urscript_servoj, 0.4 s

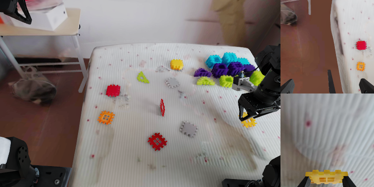R joints -6 88 51 -55 3 -22, 230 -343 51, -5 -3 -100, 27 -96 2, 47. L joints 13 77 99 -84 7 12, 276 350 321, 47 -2 -88, -3 -100 1, 95. Camera -99 22 501, 67 1 -75, 5 -100 3
servoj([-0.1113, 1.5417, 0.8863, -0.9612, 0.0451, -0.3888]) # right
rq_move(128) # right
servoj([0.2189, 1.3450, 1.7258, -1.4747, 0.1237, 0.2087]) # left
rq_move(0) # left

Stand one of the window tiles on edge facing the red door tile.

servoj([-0.0294, 1.3257, 0.7877, -0.8678, -0.1125, -0.5990]) # right
rq_move(247) # right
